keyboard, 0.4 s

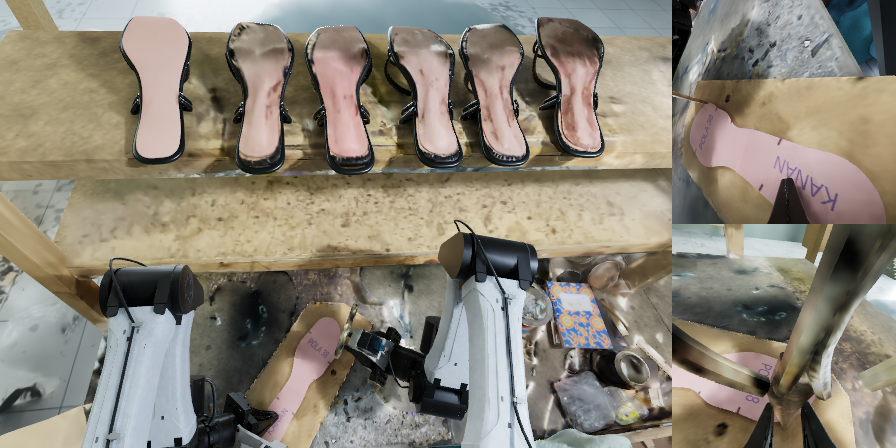R 74 742 235, -83 35 44, 39 -21 90, 22. L -71 797 106, 72 61 32, -18 61 -77, 0. Camera 815, 5 82 57, 100 -7 0

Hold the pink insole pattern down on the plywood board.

R> a4 r1 s11 k1 x22
